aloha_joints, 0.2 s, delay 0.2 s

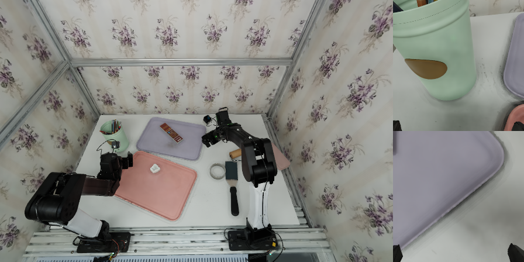R joints 12 121 88 -25 -14 -20, 496 -155 77, 46 35 -81, 60 -80 0, 88. L joints -5 91 21 47 -17 6, 384 323 91, 90 22 -37, 16 -97 -20, 90. Camera -138 -63 878, 65 -2 -76, -2 -100 1
[-0.083, 1.588, 0.372, 0.818, -0.300, 0.099, 1.00, 0.204, 2.108, 1.534, -0.445, -0.246, -0.356, 0.99]

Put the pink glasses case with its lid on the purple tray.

[-0.083, 1.588, 0.372, 0.818, -0.300, 0.099, 1.00, 0.059, 1.966, 1.398, -0.470, -0.283, -0.448, 1.00]
